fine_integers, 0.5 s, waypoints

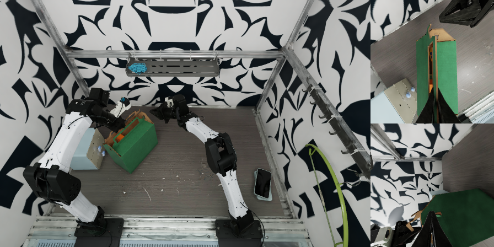R 509 111 224, 30 93 -23, -8 -22 -97, 0. L 382 227 265, 38 -25 -89, -55 -84 0, 4. Camera -114 -63 914, 62 0 -78, 1 -100 1
50918,11108,22439,-17894,2907,-2131,0,38172,22726,26472,28088,-8373,6761,445

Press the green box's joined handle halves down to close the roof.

50919,11109,22430,-17895,2908,-2130,0,38425,22913,27076,28095,-8368,6660,3566
